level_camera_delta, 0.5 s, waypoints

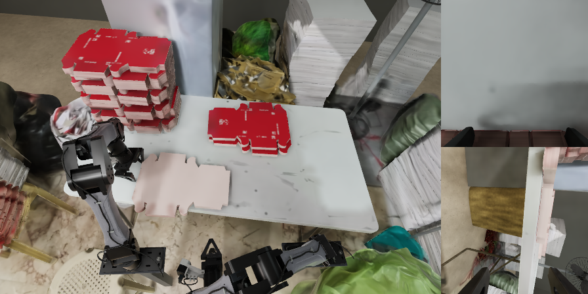R -20 905 189, -6 31 95, -4 -95 30, 58. L -334 889 485, 23 97 -9, 20 5 98, 87. Camera 907, 1 83 56, 100 -1 0

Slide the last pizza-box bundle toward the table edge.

R501500500500501500500 L578500450494491493499
